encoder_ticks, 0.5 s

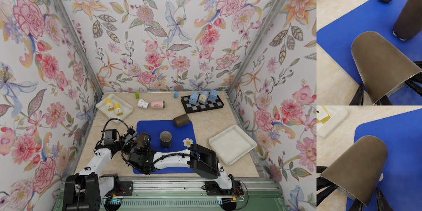R joints 79 125 88 -26 47 74, 214 150 58, 78 16 -61, 0 -97 -25, 17. L joints 3 64 24 -18 39 37, 244 212 63, 45 -60 -66, -74 -67 10, 18. Camera -130 53 883, 64 1 -77, 0 -100 -1
2946,3472,3045,1750,2582,2894,17,2082,2772,2316,1848,2487,2464,18

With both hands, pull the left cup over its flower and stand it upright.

2800,3346,3091,1622,2087,2806,12,1962,2954,2677,1372,2283,2213,12
